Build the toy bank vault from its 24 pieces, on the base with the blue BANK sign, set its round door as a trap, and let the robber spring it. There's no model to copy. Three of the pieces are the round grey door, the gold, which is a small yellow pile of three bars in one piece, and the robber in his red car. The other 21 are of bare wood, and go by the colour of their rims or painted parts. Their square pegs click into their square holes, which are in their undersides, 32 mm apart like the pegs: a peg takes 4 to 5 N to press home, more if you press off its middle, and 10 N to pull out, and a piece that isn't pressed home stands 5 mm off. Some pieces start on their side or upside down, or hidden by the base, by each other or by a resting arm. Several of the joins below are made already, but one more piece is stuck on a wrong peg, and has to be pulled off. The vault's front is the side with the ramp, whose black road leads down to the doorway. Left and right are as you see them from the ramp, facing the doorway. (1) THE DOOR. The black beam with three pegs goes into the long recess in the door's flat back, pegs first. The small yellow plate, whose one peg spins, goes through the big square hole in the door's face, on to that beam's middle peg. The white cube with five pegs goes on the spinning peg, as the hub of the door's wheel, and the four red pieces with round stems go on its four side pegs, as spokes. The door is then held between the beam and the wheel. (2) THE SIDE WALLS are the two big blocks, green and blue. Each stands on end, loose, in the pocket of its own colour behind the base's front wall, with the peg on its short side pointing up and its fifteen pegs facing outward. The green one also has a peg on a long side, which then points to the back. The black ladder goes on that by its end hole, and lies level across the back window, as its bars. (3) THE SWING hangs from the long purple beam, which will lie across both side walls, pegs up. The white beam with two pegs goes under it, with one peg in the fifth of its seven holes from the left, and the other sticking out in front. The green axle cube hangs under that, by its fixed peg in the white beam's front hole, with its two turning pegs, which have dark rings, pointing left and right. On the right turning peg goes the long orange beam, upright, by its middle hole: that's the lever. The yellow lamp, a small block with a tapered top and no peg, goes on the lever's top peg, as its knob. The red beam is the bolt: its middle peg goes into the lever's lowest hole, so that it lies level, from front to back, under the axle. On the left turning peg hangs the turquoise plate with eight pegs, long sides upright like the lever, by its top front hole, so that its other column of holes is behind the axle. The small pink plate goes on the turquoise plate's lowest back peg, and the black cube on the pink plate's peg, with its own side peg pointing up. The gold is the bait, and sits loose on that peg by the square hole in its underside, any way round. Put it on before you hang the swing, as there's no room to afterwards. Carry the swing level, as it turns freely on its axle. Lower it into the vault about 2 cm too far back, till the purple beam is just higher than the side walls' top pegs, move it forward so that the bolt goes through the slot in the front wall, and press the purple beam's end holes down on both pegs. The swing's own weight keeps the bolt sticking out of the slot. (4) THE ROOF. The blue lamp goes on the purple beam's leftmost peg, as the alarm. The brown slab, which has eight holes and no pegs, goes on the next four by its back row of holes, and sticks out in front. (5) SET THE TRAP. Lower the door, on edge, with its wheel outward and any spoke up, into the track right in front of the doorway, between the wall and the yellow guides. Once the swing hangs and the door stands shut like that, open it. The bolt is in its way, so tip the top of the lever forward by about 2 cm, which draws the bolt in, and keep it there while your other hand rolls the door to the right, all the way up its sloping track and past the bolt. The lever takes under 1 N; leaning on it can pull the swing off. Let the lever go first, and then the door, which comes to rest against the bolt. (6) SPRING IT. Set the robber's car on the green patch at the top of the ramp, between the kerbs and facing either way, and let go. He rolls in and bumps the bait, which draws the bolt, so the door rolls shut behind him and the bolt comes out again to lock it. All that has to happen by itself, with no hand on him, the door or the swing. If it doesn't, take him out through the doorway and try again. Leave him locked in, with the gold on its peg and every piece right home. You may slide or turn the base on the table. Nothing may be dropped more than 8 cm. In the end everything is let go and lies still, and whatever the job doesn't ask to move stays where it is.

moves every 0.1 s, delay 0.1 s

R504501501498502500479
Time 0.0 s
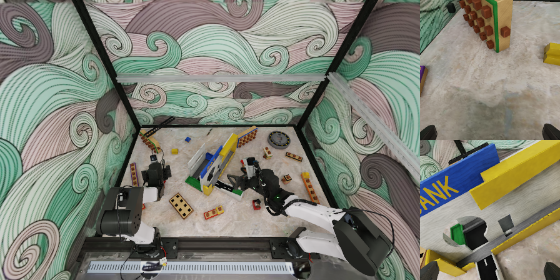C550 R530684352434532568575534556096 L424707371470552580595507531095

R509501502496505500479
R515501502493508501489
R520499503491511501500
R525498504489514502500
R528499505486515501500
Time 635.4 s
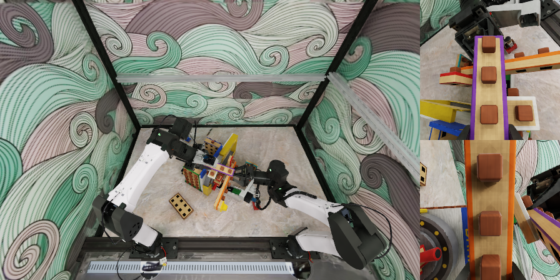C550 R520662337401502515499400508031 L502649340573569499464536414031

R499488496506499503490 L504500487493502497490
R500489496505499502490 L504499487494502497490
R500489496505499502490 L504499487494502497490
R500490496505499502490 L504499487494502497490
R500490496505499502490 L503499487494501497490
R500490496505499502490 L503499488494501497490
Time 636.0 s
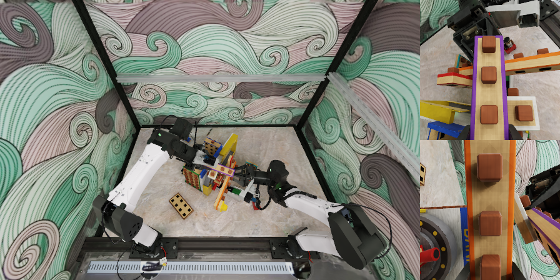C550 R520662337401502515499400508031 L502650339573569498464536414031

R500490496505499502490 L503499489494502497490
R500490496505499502490 L503498491495502497490
R500490496505499502490 L503499491495502497490
R500491497504499502490 L503499491495502497490
R500493498503499502490 L503499491495502497490
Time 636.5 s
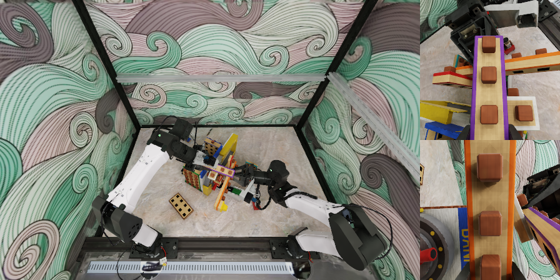C550 R520660337401501515500400505031 L502650339573569498464535413031

R499496498 L503498491495502497490
R499496498 L503498491495502497490
R499498498 L503499492496502497490
R500498499 L502499493496501498490
L502500493496501498490
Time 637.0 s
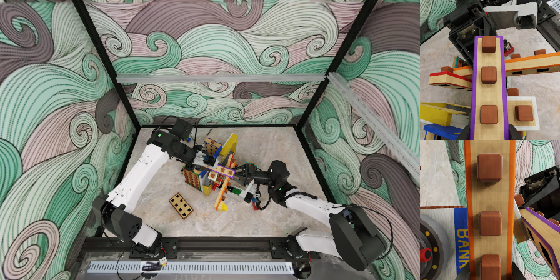C550 R520659337401500515501400503031 L502649338573568497464534413031

L502500494496501498490
L502500494497501498490
L502499494497501498490
L502499494497501498490
L502499494497501498490
L502499494497501498490
L502499494497501498490
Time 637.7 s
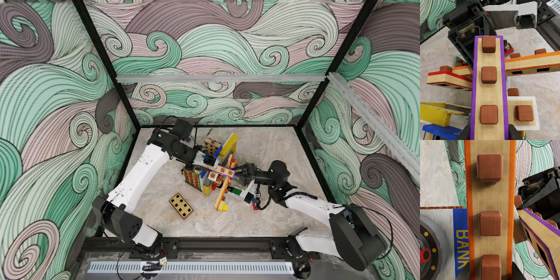C550 R520659336401499514501400503031 L502650338573568496464534413031

L502499494497501498490
L502499494497501498490
L502499495498501498490
L501499496
L501499497
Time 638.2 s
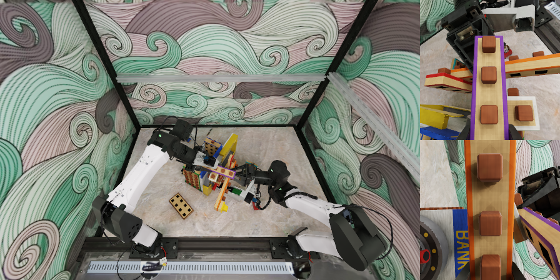C550 R520659336401499514501400503031 L502650337574567495464533413031

hold
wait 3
L502499499
L503499498
L504498498
L505498499501500501490
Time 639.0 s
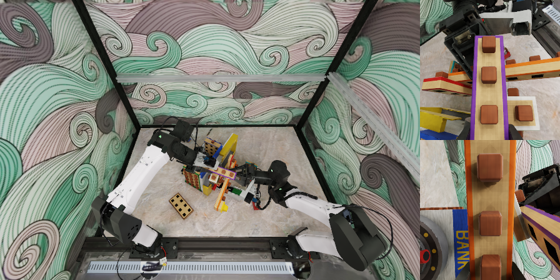C550 R520659336401499514501400503031 L503649336574566493464532413031

L505498500
L505498500
L502498503
L501498505503499501490
L499498506503499501490
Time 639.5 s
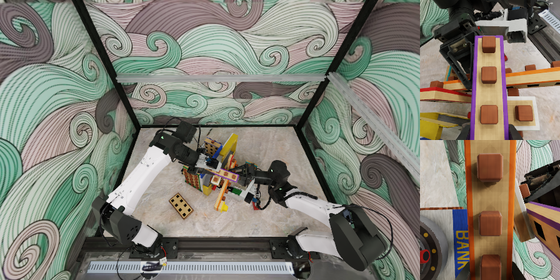C550 R520659336401499514501400503031 L505649333574566491462531412031

L499498506503499501490
L499498506503499501490
L499498506503499501490
L499498506503499501490
L499499506503499501490
L499498506503499501490
L499499506503499501490
L499499506503499501490
L499499505503499501490
L499499505503499501490
L499499505503499501490
L499499505503499501490
L499499505503499501490
L499499505
L500499504
L500499503
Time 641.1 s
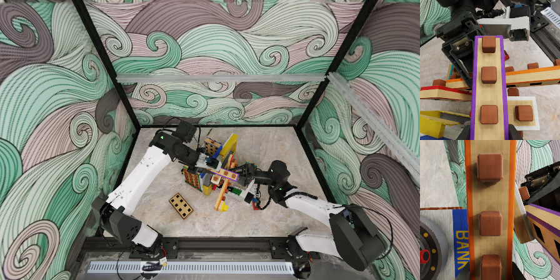C550 R520659336401499514501400503031 L505649334574567493463532413031

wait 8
L501502500
L502502500
L502502500
L502502500
L502502499
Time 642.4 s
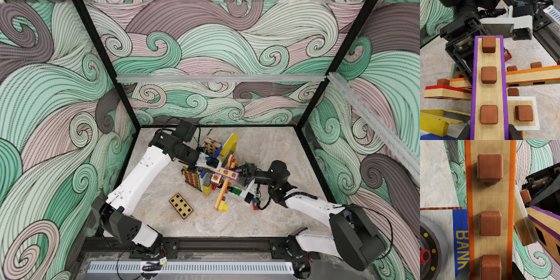C550 R520659336401499514501400503031 L505648335574567494463534413031

L502502499
L502502499
L502502499
L502502499
L502502499
L501502499
L501502499
L501502500
L501502500
L500502500
L501503499
L502503498
L502503498
L501503498
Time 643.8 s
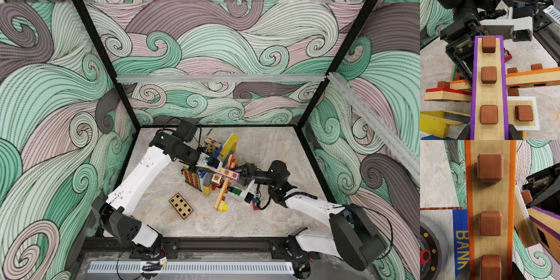C550 R520659336401499514501400503031 L506648335574567494463534414031

L500503499
L500504499
L500503499
L500503499
L499504499
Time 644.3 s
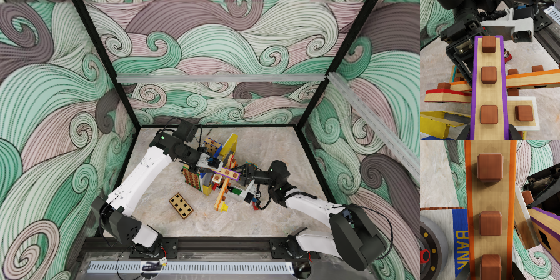C550 R520659336401499514501400503031 L506648335574567494463534413031

L499504499
L499503499
L499503499
L499504499
L499503499
L500503499
L500503499
L499504499
L499503499
L499503499
L499503499
L499504499
L499503498
L500503499
L499503499
L499503499
L500503499
L500503499
L499503499
L499503499
L499503499
L499503499
L500503499
L500503499
L499503499
L499503499
L500503498
L501503498
L501503498
L500503498
L500502498
L500502498
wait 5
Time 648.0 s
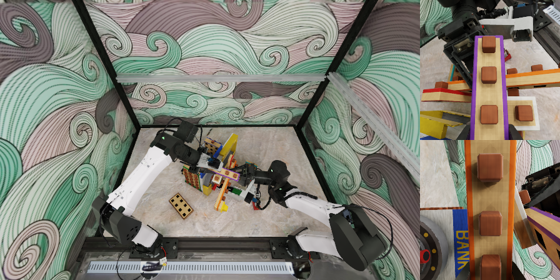C550 R520659336401499514501400503031 L506649335574567494463533413031

hold
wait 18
L502499499
L503498499
L504498499
L505498498
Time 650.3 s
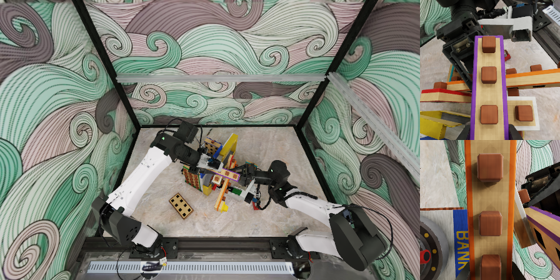C550 R520659336401499513501400503031 L506649334574567494463533413031

R500500502500501500490 L507496496500501498490
R500500503500502500490 L510494494500502497490
R500500505500504500490 L512492493499503495490
R500499507500504500490 L515491491498504493490
R500499508500505500490 L517489489497506491490
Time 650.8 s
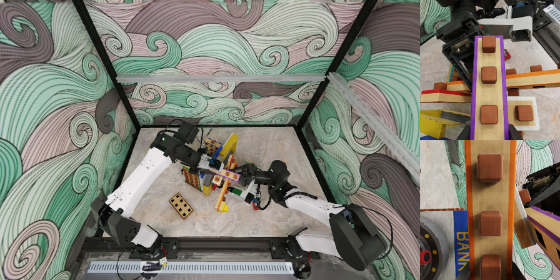C550 R520659336401499513501400503031 L506649334573568495464533413031

R500499510500506500490 L519488487496507490490
R499499511500507500490 L522486485496508489490
R499499512500508500490 L524484483495509488490
R499499512500508500490 L524484483495509488490
R500498512501508500490 L524484484495509487490
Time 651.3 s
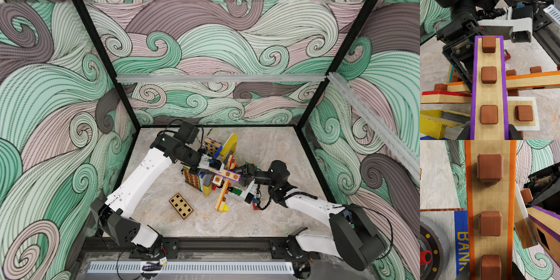C550 R520659336401500513501400503031 L507649333573568495464533413031

R500498510501506500490 L520487487496507490490
R500498508500505500490 L517489490497506491490
R500498507500504500490 L515491492498505493490
R500498507500504500490 L515491492498505493490
R500498506500504500490 L513493494498504494490
R500498504500503500490 L511494496499503495490
R500498503 L510496498499502496490
R500498502500502500490 L508498499500501497490
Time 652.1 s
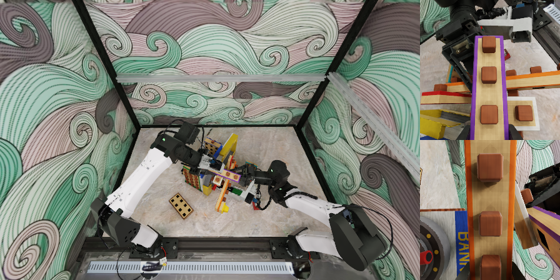C550 R520659336401500512501400503031 L507649333572569495464532413031

R500498501 L507498500
R500498501 L507497500500502497490
R500498502 L507497500500502497490
R500498502 L507497500500502497490
R500498502 L507497500500502497490
R500497502 L507497500500502497490
R500497501 L507497500500502497490
R500498501 L507497500500502497490
R500498502 L507497500500502497490
R500498502 L507497500500502497490
R500498502 L507497500500502497490
R500497501 L507497500
R500497501 L506497500
R499497501 L506497500
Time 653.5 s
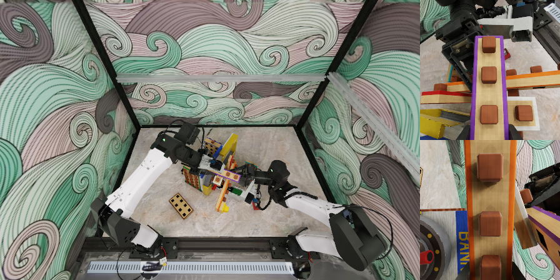C550 R520660336401500512500400504031 L507650333572569496464532413031

R499497502 L506497500
R499497502 L506497500
R499497501 L506497500
R499497501 L506497500
R499497501 L506497500
R499497502 L506497500
R499497502 L506497500
R499497501 L506497502
R499497502 L507497503
R499497501 L506499502
R499496501 L506499501
R499496501 L505498499500501497490
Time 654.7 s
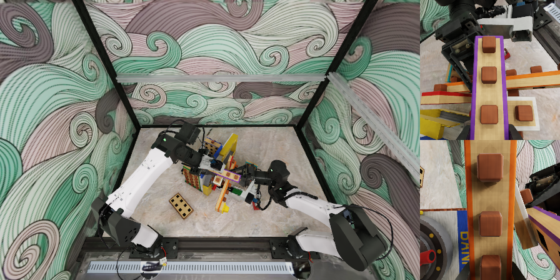C550 R520660336401501513500400505031 L507650333572569495464532412031

R499496501 L504497497500501497490
R499496501 L504496497500501497490
R499496501 L504494497500501497490
R499496501 L505494499500501497490
R499495501 L506493500500501497490
R499495501 L506494501500501497490
R499495501 L506495502500501497490
R499495501 L506496501500501497490
R499495501 L505496500500501497490
R499495501 L505496500500501497490
R499495501 L505496500500501497490
R499495501 L505496500500501497490
R499495501 L505496500500501497490
R499495501 L505496500500501497490
R499495501 L505496500500501497490
R499495501 L505496500
R499495501 L505496500
R499495501 L505496500
R499495501 L505496500
R499495501 L505496500
R499495501 L505496500
R499495501 L505496500
R499495501 L501497501
R499495501 L497498503500500499490
R499495501 L494499504
R499495501 L490501505500500500490
R499496501 L487501507
R499496500 L485502508499500499490
R500497499 L484503508499499499490
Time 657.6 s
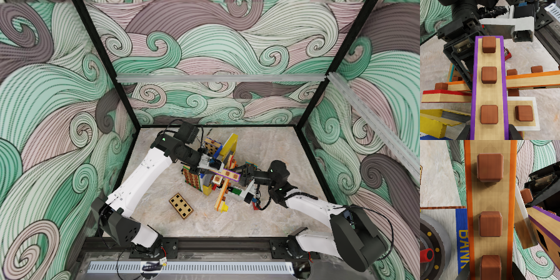C550 R520660336401500515500400504031 L507649334574568495464533413031

R500499498 L482505509
R501501497 L480507509499497502490
R501503496499497500490 L479509509499497502490
R501505495498496499490 L478510509499497503490
R501506494497496499490 L478511508499497503490
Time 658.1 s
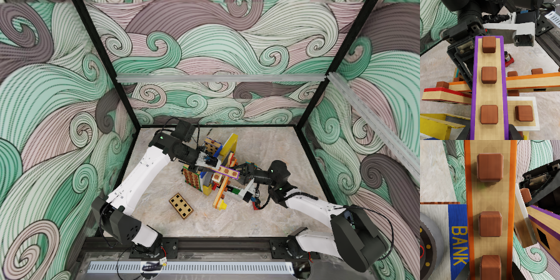C550 R519657338402498518502400501031 L506648336578563493465535413031

R500507494497495499490 L480511507499497505490
R500507494497495499490 L481513505499497506490
R500507494497495499490 L483514503498497507490
R500507494497495499490 L483515503498496508490
R501507494497496499490 L482515504497496508490
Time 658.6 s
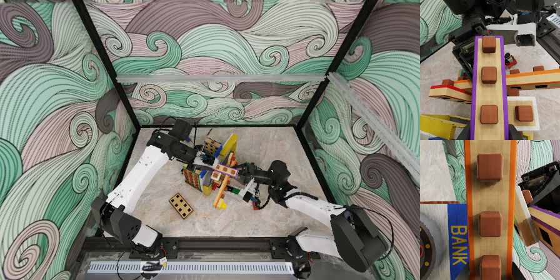C550 R519657338402498518502400501031 L505647337580560493465537414031

R501506495497496499490 L482515504497495508490
R501506497498498499490 L482515504497495508490
R501506498 L482515504497495508490
R501506499 L482516504498495508490
R501505499 L482516504498495508490
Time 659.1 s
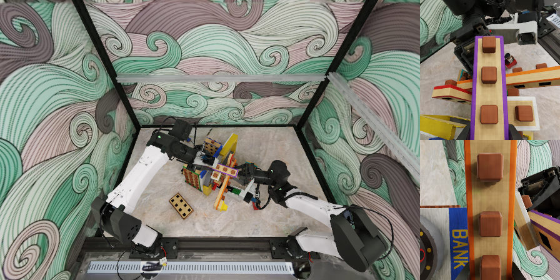C550 R519658337401498515502400501031 L505647337580560493465538414031

R501506499 L482515504497495508490
R501506499 L482514503498495508490
R501506499 L482513503498495508490
R501505499 L482513503498495508490
R501506499 L482513503498495508490
R501505499 L482514503497495508490
R501505499 L482513503497495508490
R501505499 L500500500500500500490
R501505499
R501505499 L497502502
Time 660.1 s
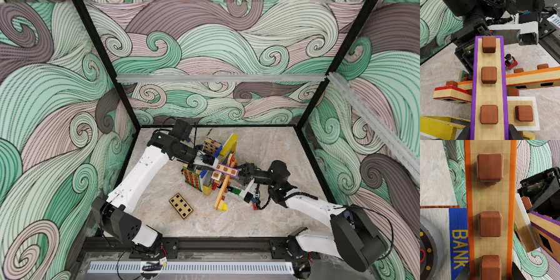C550 R519658336401498515502400501031 L506647337581558493465539415031

R501505499 L494505501499498503490
R501505500 L488509501497497506490
R501505500 L479515502496494510490
R501505501 L474519502495493512490
R501504501 L475518501496494511490
